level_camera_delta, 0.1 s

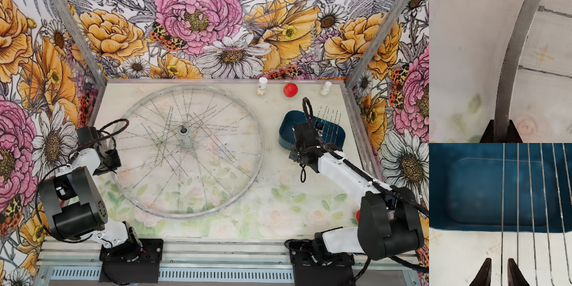R 321 833 442, 25 84 49, 90 -2 -43, 18. L -392 882 424, -11 94 34, 94 -2 35, 12. Camera 928, 0 86 51, 100 1 0

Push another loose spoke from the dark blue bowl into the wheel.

R500498501501500500501 L503506491500488496496
